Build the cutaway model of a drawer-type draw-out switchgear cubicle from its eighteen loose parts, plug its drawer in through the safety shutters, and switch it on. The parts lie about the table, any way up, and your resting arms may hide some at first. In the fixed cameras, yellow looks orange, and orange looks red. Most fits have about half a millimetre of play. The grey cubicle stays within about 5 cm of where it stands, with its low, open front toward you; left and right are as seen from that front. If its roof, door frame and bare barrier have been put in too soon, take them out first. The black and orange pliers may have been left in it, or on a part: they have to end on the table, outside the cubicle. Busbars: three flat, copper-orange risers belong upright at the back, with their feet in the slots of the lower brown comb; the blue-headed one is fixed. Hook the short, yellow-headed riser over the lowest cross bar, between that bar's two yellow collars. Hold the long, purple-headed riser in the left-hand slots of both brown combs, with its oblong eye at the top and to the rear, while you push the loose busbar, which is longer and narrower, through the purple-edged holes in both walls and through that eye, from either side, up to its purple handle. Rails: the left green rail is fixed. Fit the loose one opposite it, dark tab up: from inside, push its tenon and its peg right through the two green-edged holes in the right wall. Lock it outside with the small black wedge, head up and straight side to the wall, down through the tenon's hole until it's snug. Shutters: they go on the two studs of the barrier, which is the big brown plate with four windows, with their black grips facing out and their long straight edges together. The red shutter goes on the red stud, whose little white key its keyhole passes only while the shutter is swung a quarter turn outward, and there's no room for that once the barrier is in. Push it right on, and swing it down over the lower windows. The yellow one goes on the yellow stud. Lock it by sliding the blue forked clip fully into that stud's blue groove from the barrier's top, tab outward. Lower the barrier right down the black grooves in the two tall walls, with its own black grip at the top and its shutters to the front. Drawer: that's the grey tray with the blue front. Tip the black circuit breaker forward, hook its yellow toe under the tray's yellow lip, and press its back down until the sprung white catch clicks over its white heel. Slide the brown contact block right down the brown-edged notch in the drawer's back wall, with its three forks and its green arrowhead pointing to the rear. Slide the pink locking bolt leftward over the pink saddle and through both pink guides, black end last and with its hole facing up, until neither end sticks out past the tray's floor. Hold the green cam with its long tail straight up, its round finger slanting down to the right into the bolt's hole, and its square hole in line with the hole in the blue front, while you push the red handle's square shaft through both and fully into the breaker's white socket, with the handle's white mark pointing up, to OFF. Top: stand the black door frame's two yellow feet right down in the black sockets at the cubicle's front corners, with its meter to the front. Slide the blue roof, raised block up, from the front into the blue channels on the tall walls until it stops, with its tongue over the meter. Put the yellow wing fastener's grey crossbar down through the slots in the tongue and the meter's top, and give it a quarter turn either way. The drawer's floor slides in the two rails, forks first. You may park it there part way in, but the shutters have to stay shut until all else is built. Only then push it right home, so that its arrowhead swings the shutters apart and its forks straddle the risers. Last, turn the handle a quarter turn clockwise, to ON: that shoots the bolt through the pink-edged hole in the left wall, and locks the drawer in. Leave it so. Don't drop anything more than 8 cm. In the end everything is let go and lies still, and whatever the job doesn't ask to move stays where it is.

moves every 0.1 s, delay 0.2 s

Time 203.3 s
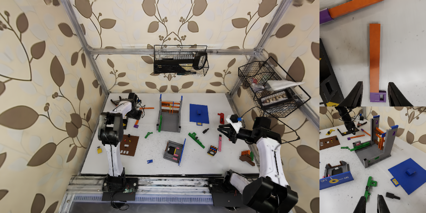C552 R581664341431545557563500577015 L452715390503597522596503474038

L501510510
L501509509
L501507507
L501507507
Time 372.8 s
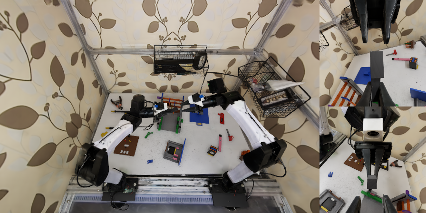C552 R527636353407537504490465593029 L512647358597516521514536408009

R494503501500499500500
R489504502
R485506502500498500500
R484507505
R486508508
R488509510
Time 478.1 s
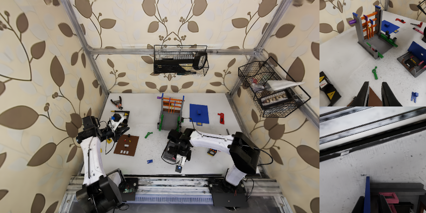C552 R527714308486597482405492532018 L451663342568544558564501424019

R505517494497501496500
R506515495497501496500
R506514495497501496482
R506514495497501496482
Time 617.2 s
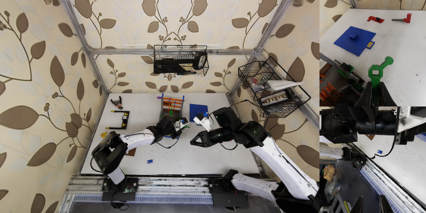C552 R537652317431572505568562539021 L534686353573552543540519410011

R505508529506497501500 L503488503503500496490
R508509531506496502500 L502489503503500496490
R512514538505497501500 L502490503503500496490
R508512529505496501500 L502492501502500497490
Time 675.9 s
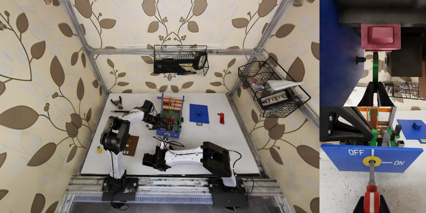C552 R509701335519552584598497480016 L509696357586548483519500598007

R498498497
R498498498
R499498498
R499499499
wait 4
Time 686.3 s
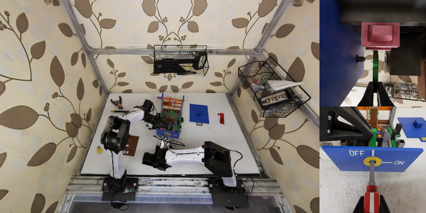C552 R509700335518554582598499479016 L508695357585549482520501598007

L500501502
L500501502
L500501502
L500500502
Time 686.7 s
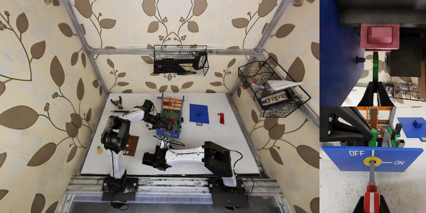C552 R509701335518553583598499479016 L508696357585549482520501598007

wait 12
R500500499
R501500499
R502500502
R503500505
R503500505
R503500504
R503500504
R503500503
R503500502
R503500502
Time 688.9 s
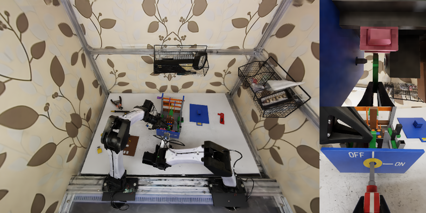C552 R509701336518553583598499479016 L508696357585550482520501598007

R502500502
R503500503
R502500502
R502499501
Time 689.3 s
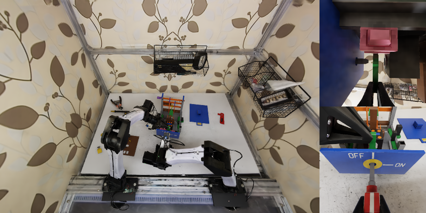C552 R509701337519553583598498479016 L508696357585550482520501598007

R501499501
hold
hold
R502499500
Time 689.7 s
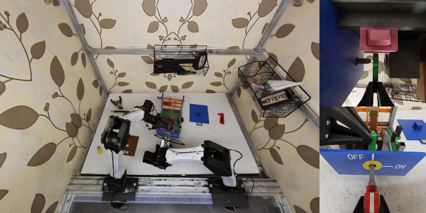C552 R509701337519552583598498479016 L508696357585550482520501598007

R501499500
R501499501
hold
R501499503
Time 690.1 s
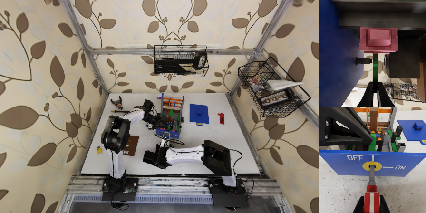C552 R510701338519552583598498479016 L508696357585550482520501598007

R502499505
R502499506
R501499506
R501499504
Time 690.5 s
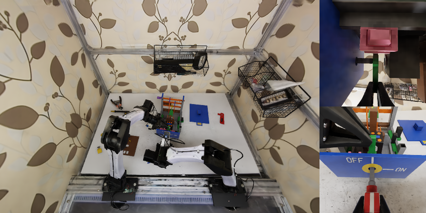C552 R510701339518552583598498479016 L508696357585549482520501598007

R501499503
hold
R501499500
R501499500
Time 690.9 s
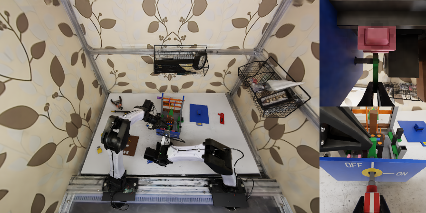C552 R510701341519552583598498479016 L508696358585549482520500598007

R501499501
hold
hold
R500499500
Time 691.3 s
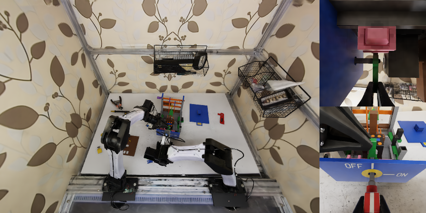C552 R510701341519552583598498479016 L508696358585549482520500598007

R500499500
R501500500
R500500501
hold
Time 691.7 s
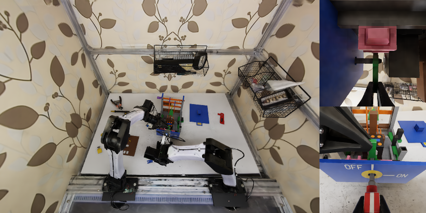C552 R510701342518553583598498480016 L508696357585549482520501598007

R500501502
hold
R500501502
hold
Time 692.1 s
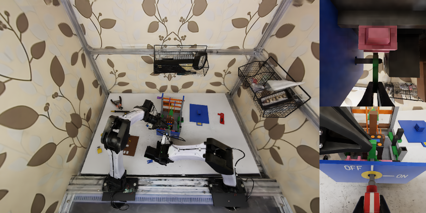C552 R510701342518553583598498480016 L508696357585549482520501598007

R501501504
R501500506
R501500508
R501501508
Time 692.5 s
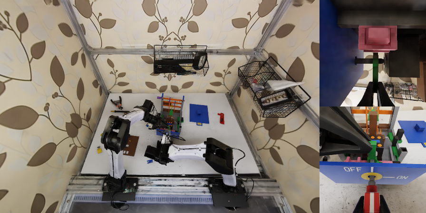C552 R511701343518553583598498480016 L508696357585549482520501598007

R501501508
R501501505
R500501503
R500501502
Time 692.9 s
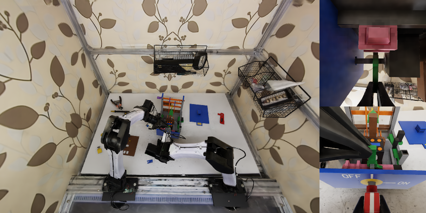C552 R511700345518553583598499480016 L508696357585549482520501598007

R500501502
R500501502
R500501502
R500501502
R500501502
R500501502
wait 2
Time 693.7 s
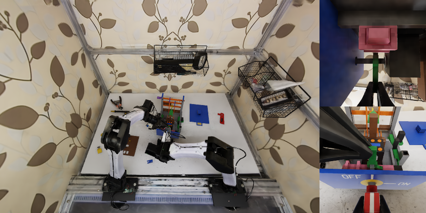C552 R511700346518554583598499479016 L508696357585549482520501598007

R500501498
hold
R500500498500500498490
R500499498500500496490
R501498501501500496490
R502497505501501497490
R502497505502501497490
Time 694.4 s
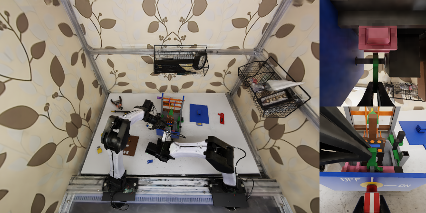C552 R511700346518554582598499479016 L509696357585549482520501598007

R499499502501500498490
R498500499500499498490
hold
hold
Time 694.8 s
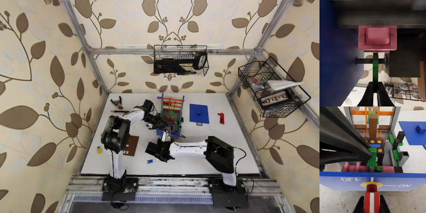C552 R511700346518554582598498480016 L509696357585549482520501598007

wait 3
R500499502
R502498503501501498490
R502497505502501499490
R503496506503502499490
R501497503502501499490
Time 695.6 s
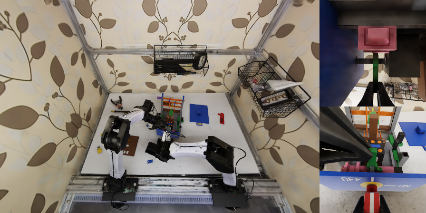C552 R511700346519554582598496480016 L509696357585549482520501598007

R500499501501500499490
R498500499
R498500499500500500490
hold
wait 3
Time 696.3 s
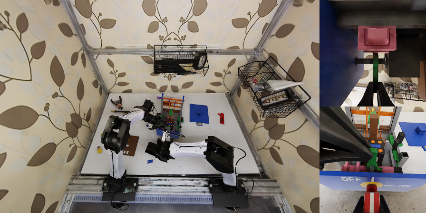C552 R511700346519554582598495481016 L509696357585549482520501598007

R499500498
R499500496501501502490
R499500495
R499500493
R499500493501500500490
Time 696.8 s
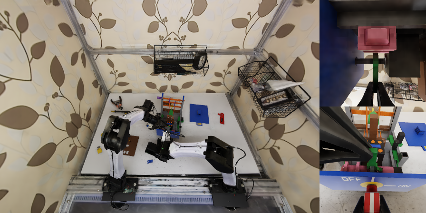C552 R511700346519554582598496480016 L509696357585549482520501598007

R499501494500499499490
R499501495
R499500496
R499501496
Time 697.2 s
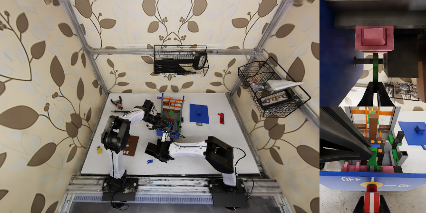C552 R511700345519554582598496480016 L509696357585549482520501598007

R499501496
R499500496
R499500496
R499500497
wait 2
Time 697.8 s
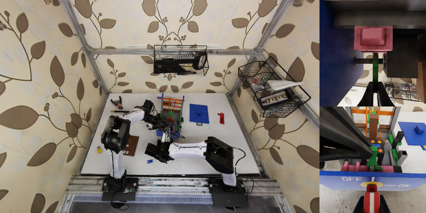C552 R511700344519554582598495481016 L509696357585549481521502598007

hold
hold
hold
hold
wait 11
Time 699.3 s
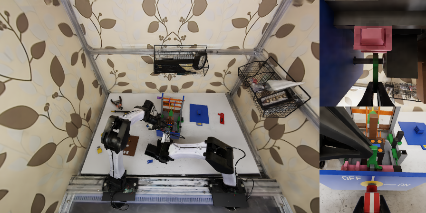C552 R511700344519554582598495481016 L509696357585549481521502598007

hold
R499499501500500502490
R497499500501501504490
R498499502501501503490
R500499505501501503490
R501499508
R502500510
R501500509500500501490
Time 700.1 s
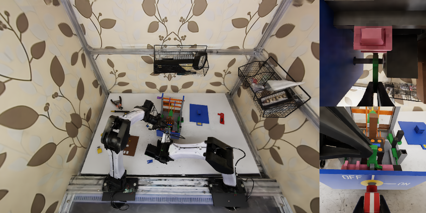C552 R511700344519554582598496480016 L509696357585549481521502598007

R501500507
R501500506
R501500506 L500500498
R501500506 L500500498
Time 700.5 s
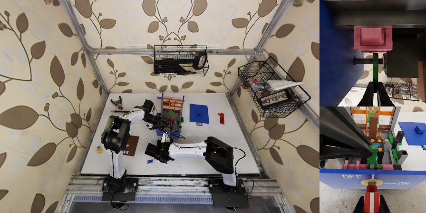C552 R511701344519553582598496480016 L509696357585549482520500598007

R501499506
R500500505
R499500504 L500500498
R499499503 L500500497
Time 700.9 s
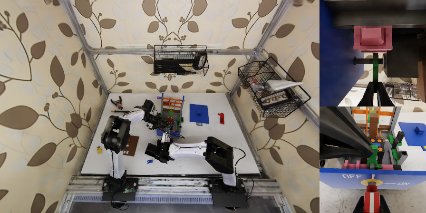C552 R511701345519553583598494481016 L509696358585549482520500598007

R499499502 L500500497
L499500497497501500494
L499500497497501500494
L500500497497501500494
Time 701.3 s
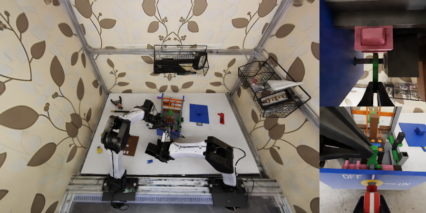C552 R511701345519553583598495481016 L509696358585549483520499598007

L501500497
hold
hold
hold
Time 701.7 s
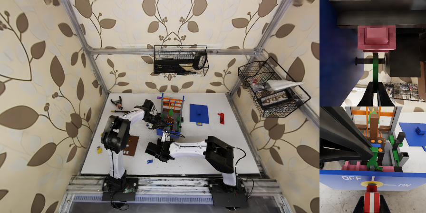C552 R511701346518553583598496481016 L509696358585550482520500598007

hold
hold
hold
R503499500500500498490
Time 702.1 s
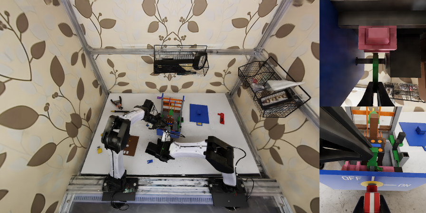C552 R511700346518554582598496481016 L509696358585549482521501598007

R506499502501501497490
R507498502501501496490
R507498502502501496490
R507497503502501497490
R508497504502502496490
R508496504502502496490
R509495505503502496490
R509495506503502496490
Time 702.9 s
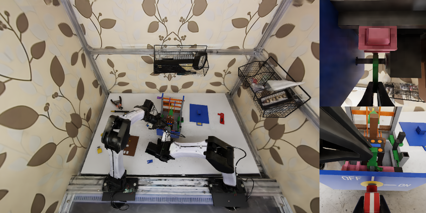C552 R511700346518554582598497481016 L509696358585549481521501598007

R509495506503502496490
R509495506503502496490
R509495505503502496490
R509495505503502496490
R508495504503502496490
R508495503503502496490
R507495503503502496490
R507496503503502496490
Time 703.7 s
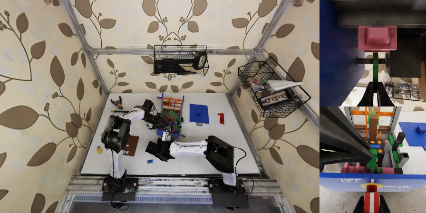C552 R512700347519553583598496480016 L509696358585548481521501598007

R506495503503501497490
R506496503503501497490
R506496503502501497490
R506496502502501497490
R505496502502501497490
R500500500500500500490
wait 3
R500500500500500500514
R500500500500500500511
R500500500500500500509
R493505495497498503500
R492506495496498503500
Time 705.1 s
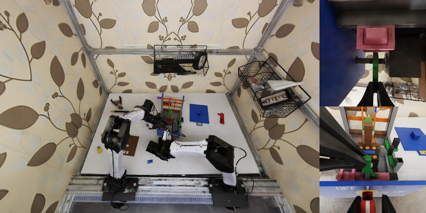C552 R514699348522550584597494478027 L509696358585549481521501598007

R492506495496498503500
R492506495497498503500
R493506495497498503500
R489502492497498505500
R485497489498498506500
R485494484498498506500
R485491482499498505500
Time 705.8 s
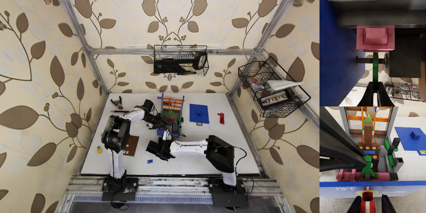C552 R513699347521551583597494478026 L509696357585549481521501598007

R489492484498499504500
R494494486498500503500
R497495488
R498496488498500502500
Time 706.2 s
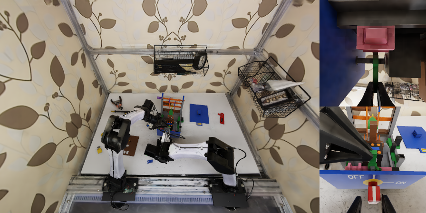C552 R511697343519551584598495480026 L509696357585549481521501598007

R498496488498500501500
R497495488
R496495489
R496497491
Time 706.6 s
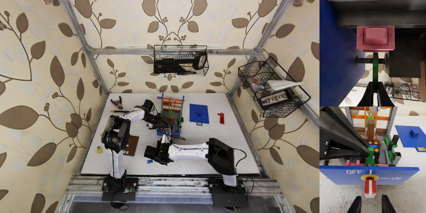C552 R512696341521552583598494480026 L509696357585549481521501598007

R495497494
R495497496499500503500
R494497496499500503500
R494497496499500503500
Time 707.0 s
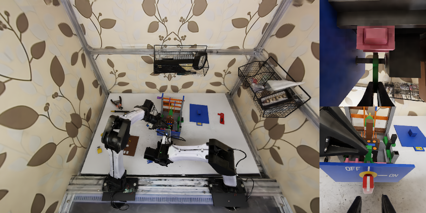C552 R512696339521552583598493479026 L509696357585549481521501598007

R493498496499500503500
R495500497
R497501498
R499502499
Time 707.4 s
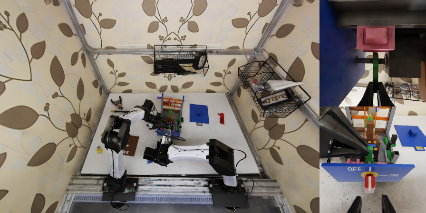C552 R511694339520552583598495479026 L509696357585549481521501598007

hold
hold
hold
hold
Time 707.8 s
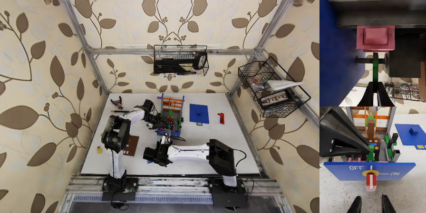C552 R511695339520553582598496479026 L509696357585549481521501598007

hold
L500500497
L500500494
L500499495
L500499496
L500499496
L500499496
L500499496
